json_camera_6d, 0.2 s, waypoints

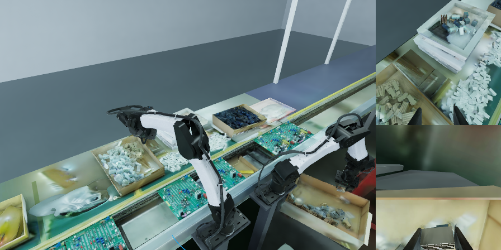R 838 343 1205, 12 76 64, 81 30 -51, 37. L -178 39 1072, 17 14 98, 97 13 -19, 36. Camera 824, 0 -83 -56
{"right": {"position": [0.838, 0.343, 1.205], "rotation": [0.580, -0.573, 0.579, 0.806, 0.299, -0.511], "gripper": 0.037}, "left": {"position": [-0.178, 0.039, 1.072], "rotation": [0.153, -0.981, 0.116, 0.974, 0.130, -0.187], "gripper": 0.036}}

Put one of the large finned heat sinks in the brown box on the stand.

{"right": {"position": [0.837, 0.399, 1.233], "rotation": [0.597, -0.547, 0.587, 0.797, 0.321, -0.512], "gripper": 0.031}, "left": {"position": [-0.178, 0.039, 1.072], "rotation": [0.154, -0.981, 0.116, 0.974, 0.131, -0.186], "gripper": 0.035}}
